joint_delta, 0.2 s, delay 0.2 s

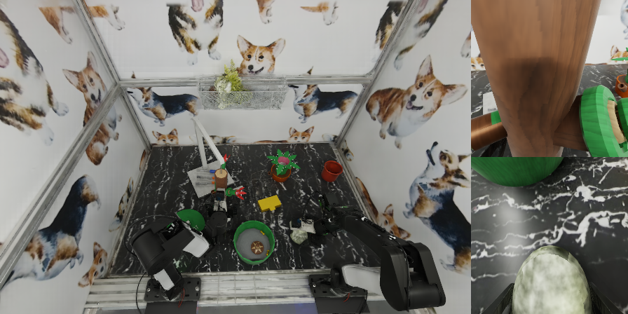R joints 4 71 32 -45 -29 -77, 176 -210 40, 5 48 -87, 99 -11 -1, 69. L joints -48 95 18 69 -43 -4, 322 120 132, 99 -8 -11, -8 -100 -2, 83. Camera -129 70 893, 66 -1 -75, -2 -100 -1

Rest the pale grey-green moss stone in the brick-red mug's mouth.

R500501500500500500494 L463456469466434485499
